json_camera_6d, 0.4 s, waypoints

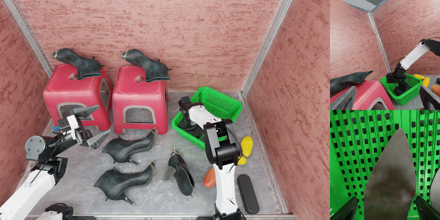R 140 121 1023, 13 49 86, 75 52 -41, 83. L -210 31 639, 86 -50 6, 50 82 -28, 94. Camera 891, 1 -63 -78
{"right": {"position": [0.140, 0.121, 1.023], "rotation": [0.647, -0.702, 0.297, 0.751, 0.519, -0.408], "gripper": 0.083}, "left": {"position": [-0.210, 0.031, 0.639], "rotation": [-0.092, -0.276, -0.957, 0.498, 0.819, -0.284], "gripper": 0.094}}

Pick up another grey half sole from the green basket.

{"right": {"position": [0.135, 0.131, 1.014], "rotation": [0.660, -0.602, 0.449, 0.750, 0.509, -0.422], "gripper": 0.083}, "left": {"position": [-0.210, 0.031, 0.639], "rotation": [-0.092, -0.277, -0.957, 0.498, 0.819, -0.285], "gripper": 0.094}}
